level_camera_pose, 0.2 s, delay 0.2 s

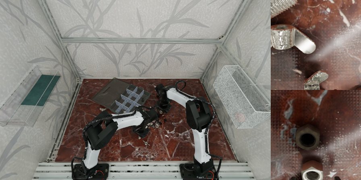R 195 860 497, 0 100 -1, 84 0 -54, 40. L 31 858 324, -1 100 -1, 79 0 -61, 38. Camera 886, 0 77 63, 100 0 0
R549715374500600499584500446040 L508715331499600499579500439038

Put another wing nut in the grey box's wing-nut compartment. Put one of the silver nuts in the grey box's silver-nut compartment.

R548719375499600500583501445040 L508717331500600500580500440039
